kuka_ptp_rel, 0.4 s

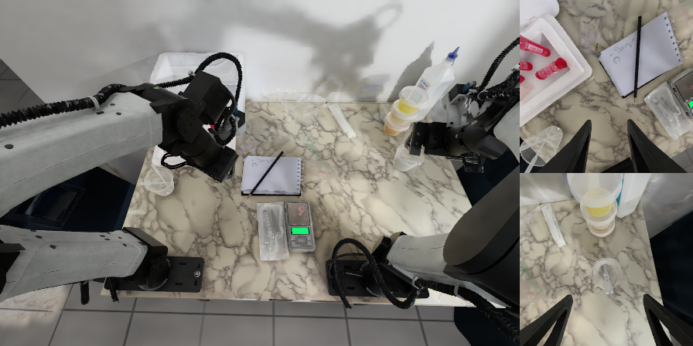R joints -36 73 48 -35 -14 -24, 271 -377 126, 52 -8 -85, -15 -99 0, 93. L joints -29 71 47 -49 3 3, 217 101 102, 22 -18 -96, -54 -84 4, 47. Camera -83 1 573, 52 2 -85, 2 -100 -1

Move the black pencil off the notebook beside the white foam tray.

R: GRIP(94.0)
L: PTP_REL {A1 -6.44, A2 14.44, A3 13.35, A4 -5.85, A5 -0.89, A6 -5.86}
L: GRIP(35.5)
